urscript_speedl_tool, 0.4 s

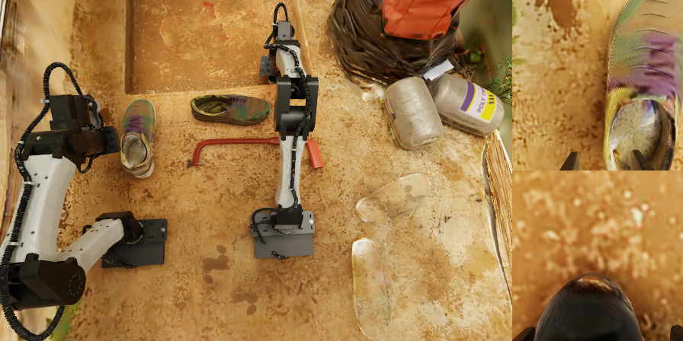R 110 864 601, 4 94 34, 99 1 -13, 90. L -392 699 261, -16 91 38, 97 7 23, 35. Camera 853, 3 97 25, 100 -3 0

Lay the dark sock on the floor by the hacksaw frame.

speedl(in_tool([0.002, -0.001, -0.001, 0.00, 0.00, 0.00]), a=5) # right
rq_move(11) # right
speedl(in_tool([0.000, 0.000, 0.000, 0.00, 0.00, 0.00]), a=5) # left
rq_move(156) # left
